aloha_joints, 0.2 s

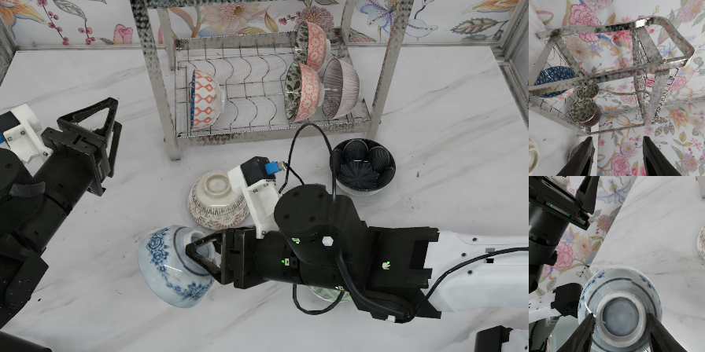R joints 68 73 36 14 -1 51, 145 66 178, 32 85 -41, 48 -52 -71, 49. L joints -18 44 18 27 3 -80, 298 193 255, 93 -37 1, -7 -17 98, 46. Camera -123 -3 708, 58 -1 -81, -1 -100 0
[-0.317, 0.770, 0.307, 0.468, 0.060, -1.394, 0.50, 1.188, 1.279, 0.629, 0.238, -0.026, 0.882, 0.53]

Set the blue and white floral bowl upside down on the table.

[-0.295, 0.810, 0.290, 0.663, 0.034, -1.405, 0.50, 1.247, 1.295, 0.728, -0.042, 0.101, 0.773, 0.05]
